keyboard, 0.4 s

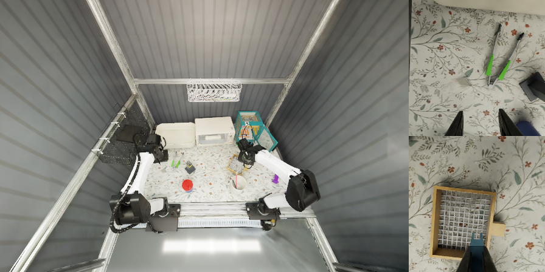R 278 765 403, 16 93 33, 91 -1 -43, 12. L -283 707 387, -6 94 33, 98 0 18, 36. Camera 882, -1 77 63, 100 1 0

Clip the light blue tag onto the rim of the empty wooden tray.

R> d27 f16 w11 e4 x12 L> x1
